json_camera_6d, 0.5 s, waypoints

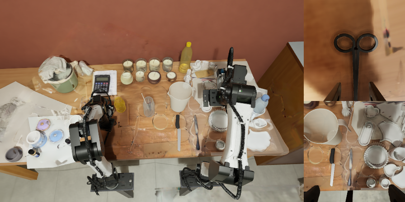R 275 -9 796, 1 5 100, 100 -2 0, 94. L -250 158 1040, 1 51 86, 97 19 -13, 39. Camera 1000, -2 -52 -85
{"right": {"position": [0.275, -0.009, 0.796], "rotation": [-0.022, -0.998, 0.055, 1.000, -0.022, -0.004], "gripper": 0.094}, "left": {"position": [-0.250, 0.158, 1.040], "rotation": [0.224, -0.839, 0.496, 0.975, 0.186, -0.125], "gripper": 0.039}}

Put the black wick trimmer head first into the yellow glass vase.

{"right": {"position": [0.275, -0.008, 0.796], "rotation": [-0.022, -0.998, 0.055, 1.000, -0.022, -0.004], "gripper": 0.094}, "left": {"position": [-0.250, 0.168, 1.057], "rotation": [0.224, -0.834, 0.504, 0.974, 0.181, -0.133], "gripper": 0.040}}
